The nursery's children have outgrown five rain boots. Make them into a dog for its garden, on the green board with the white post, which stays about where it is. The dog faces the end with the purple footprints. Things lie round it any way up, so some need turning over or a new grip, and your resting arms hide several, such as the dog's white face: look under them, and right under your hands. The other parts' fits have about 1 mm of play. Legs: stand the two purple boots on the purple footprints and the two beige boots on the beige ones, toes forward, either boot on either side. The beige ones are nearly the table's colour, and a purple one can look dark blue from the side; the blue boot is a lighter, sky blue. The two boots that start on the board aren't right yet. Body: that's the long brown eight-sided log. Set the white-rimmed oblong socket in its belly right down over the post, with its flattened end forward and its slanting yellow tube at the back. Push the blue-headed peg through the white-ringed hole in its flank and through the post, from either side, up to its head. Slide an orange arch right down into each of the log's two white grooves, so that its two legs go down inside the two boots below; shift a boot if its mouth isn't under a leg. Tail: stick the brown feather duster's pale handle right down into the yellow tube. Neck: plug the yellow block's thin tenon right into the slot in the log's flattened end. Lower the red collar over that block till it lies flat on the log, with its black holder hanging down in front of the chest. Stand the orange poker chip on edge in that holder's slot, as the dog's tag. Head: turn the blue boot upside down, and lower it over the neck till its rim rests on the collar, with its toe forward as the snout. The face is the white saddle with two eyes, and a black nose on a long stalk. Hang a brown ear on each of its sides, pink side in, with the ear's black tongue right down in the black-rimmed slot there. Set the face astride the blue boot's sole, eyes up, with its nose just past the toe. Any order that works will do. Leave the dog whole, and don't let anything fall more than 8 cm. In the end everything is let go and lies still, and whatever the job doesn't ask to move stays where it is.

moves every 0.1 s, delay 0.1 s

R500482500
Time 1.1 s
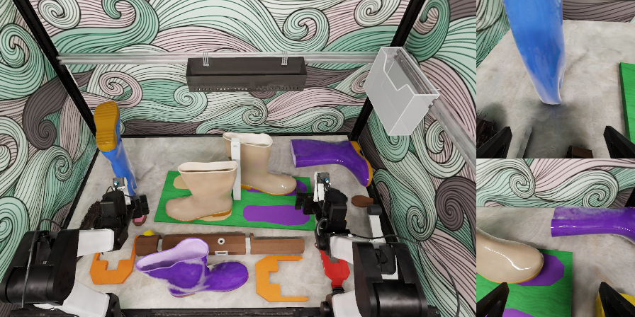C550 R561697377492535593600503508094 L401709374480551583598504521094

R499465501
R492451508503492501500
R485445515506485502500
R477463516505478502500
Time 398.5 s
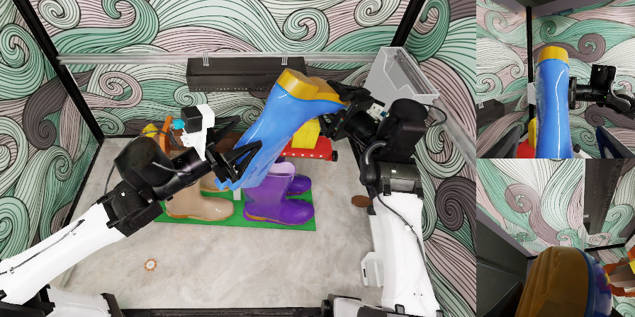C550 R548599374447495585478597492064 L505589338584472546548498412078

R499487495506500500490 L519551513489500516500
R499487494506500500490 L520553514488500517500
R499488494506500500490 L518551513488500517500
R499489494505500500490 L513544509490500515500
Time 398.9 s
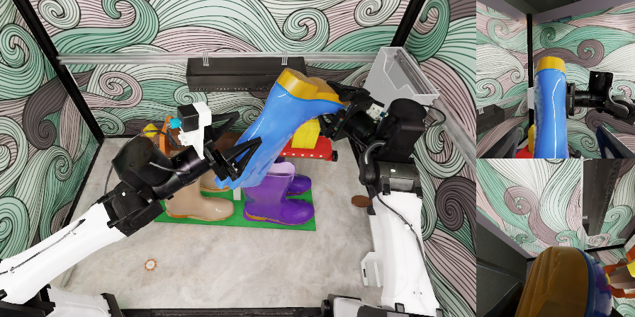C550 R548599375448495585478597493064 L506589339584472546548498412078

R499490494504500500490 L507535505491500512500
R499492495 L504526502493500509500
R500494496 L502521502495500508500
R500498498 L501515501496500506500
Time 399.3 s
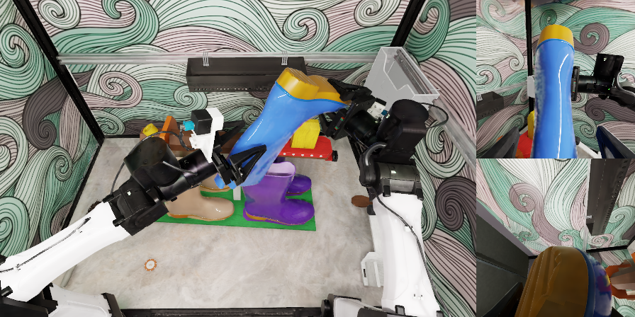C550 R548596374448491585479598497064 L508596340586481547548497412078

L500509500497500504500
R500502501 L500504499
R500502501 L499502499
R500502501
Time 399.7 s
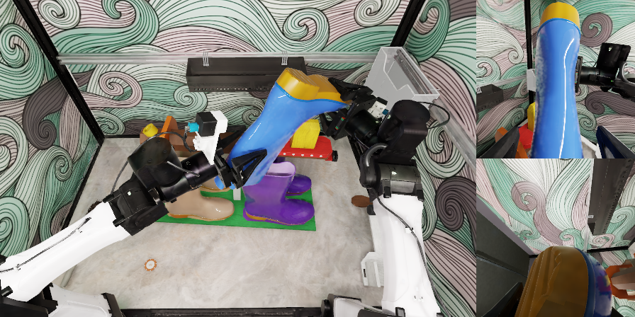C550 R548596373448491585479598498064 L508599340587486548548497412078

R501502501
R501502501 L499498500
R500502501 L499498500
R500502501 L499498500
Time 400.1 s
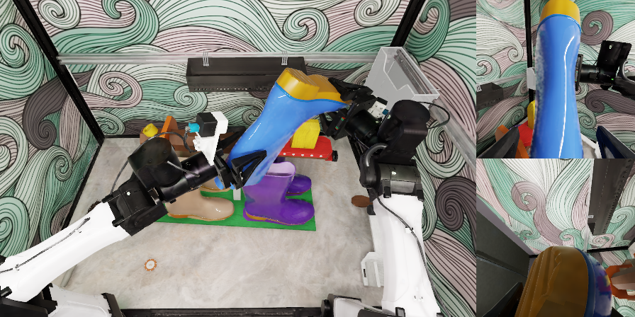C550 R548596373448491585479598498064 L508600340587487548548496412078

R501502501 L499497499
R500502501 L500498500
R500502501 L500498500
L500498500
L487500493
L474503486
L463505479
L459502478
L472499487
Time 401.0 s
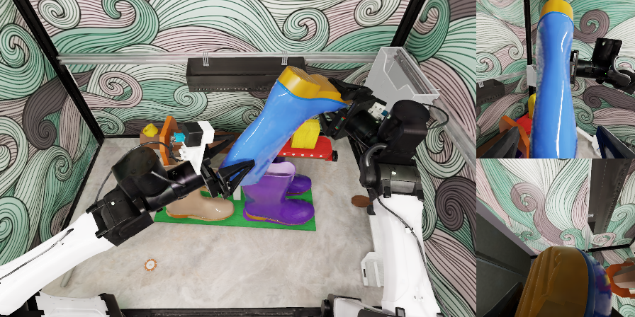C550 R548596373448491585477597496064 L501601335587487548548497412078

L487502496
R514493501500504498490 L500506502
R527486500500508497490 L504510505
R525484499500507497490 L503508505
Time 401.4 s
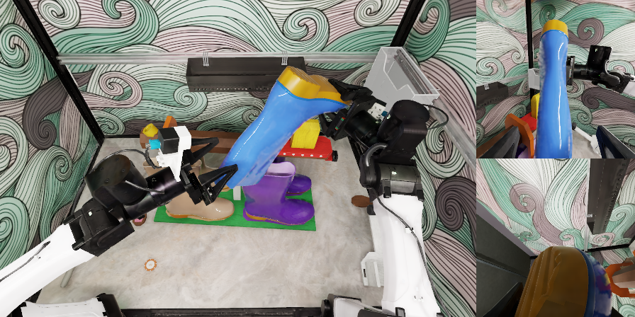C550 R549596373449492585477597495064 L495599331587485547548497412078

R531478497501509497490 L503507505
R533479496500509497490 L503505505
R538480497499510497490 L502503503
R541481497499511497490 L506501512499499500500
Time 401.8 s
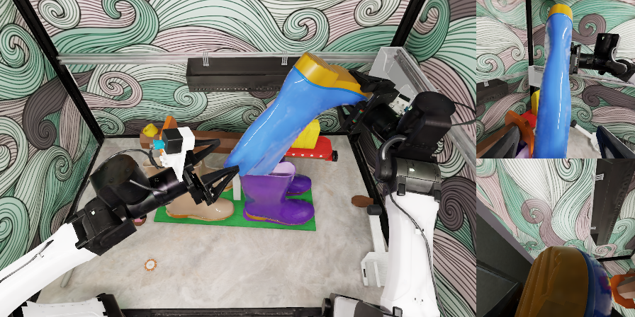C550 R559589372458492591478597498064 L495602333587487548548497412078

R539483496498511497490 L509500521499498500500
R538485496497510498490 L512499528498497500500
R537485495498511498490 L512492532499497499500
R537486495498511498490 L511485533500497498500
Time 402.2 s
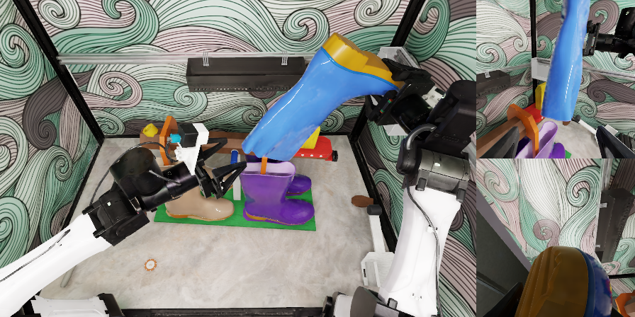C550 R573582371472493596479598501064 L499608341586493551550495414078

R537487495498511498490 L511483536500497497500
R527492498498508498490 L507485523501498497500
R525494499498507498490 L508489523500499498500
R524495501498508499490 L508489526501499498500
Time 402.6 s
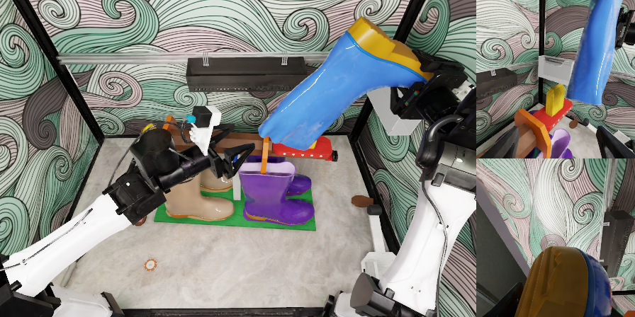C550 R583578369483494598480598503064 L503608352584496554554492416078

R529492501499510498490 L511488535500497498500
R524494501500508498490 L508491525
R522496503500508498490 L508493525500498499500
R522496505501507498490 L508493528500498499500
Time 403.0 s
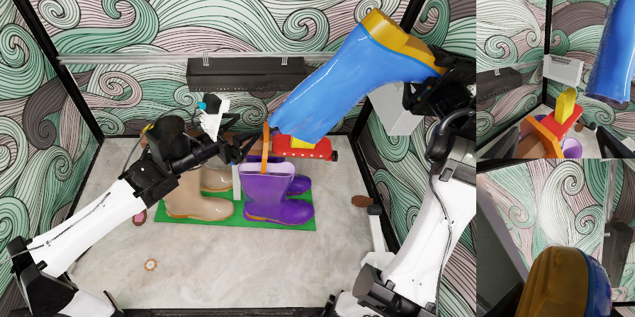C550 R590575369491495599481598503064 L507610363583498556556491418078

R525493507501509497490 L509493537500497499500
R521494505501507497490 L507496527
R520496508501508497490 L508501526498498500500
R519499510501507497490 L508499526
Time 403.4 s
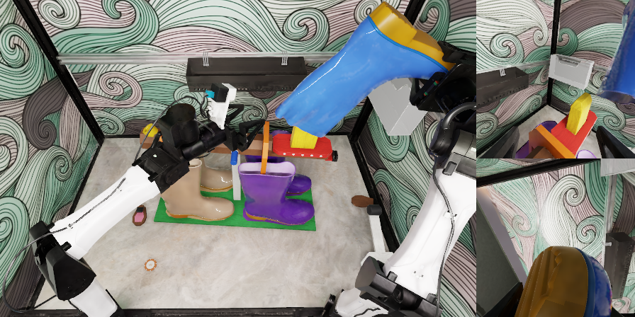C550 R595575372498495600482598504064 L509611373581499559559490420078

R520498511501507496490 L508496530500498499500
R519498511501507496490 L506499528499498499500
R515497510502506496490 L505499521
R510496507502504496490 L504497516500499499500
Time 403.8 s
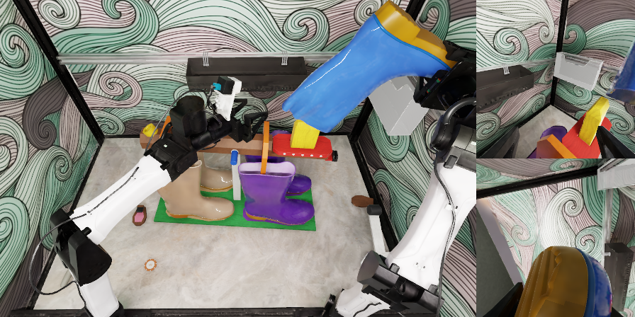C550 R600577375505497600482598504064 L512614383579501561560488421078

R507495506503503496490 L503494513
R505494506503502496490 L503494511501499499500
R504494507503501496490 L503494509
R504495508503500496490 L502495509
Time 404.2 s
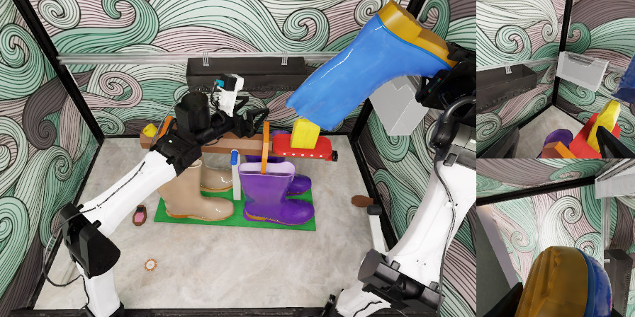C550 R602578376509498600482598504064 L513615387579501562561487422078

R504495508503500496490 L502495509500499499500
R503493507503500496490 L502496509
R502492506504500495490 L502496508
R501490504504500495490 L501495505
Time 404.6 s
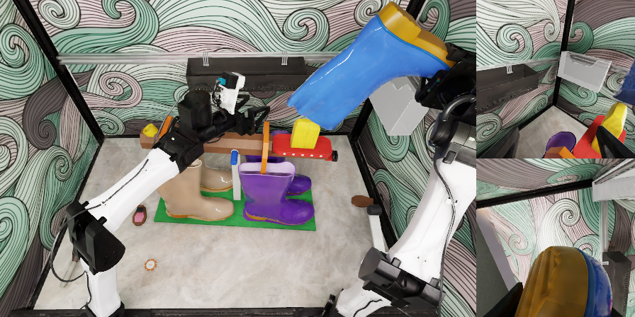C550 R604579378510499600482598503063 L513616390579501562562486422078

R500489503504500495490 L500494503
R499489502504499495490 L500492501
R499489502504499495490 L500491501
R499488502505499495490 L500491501
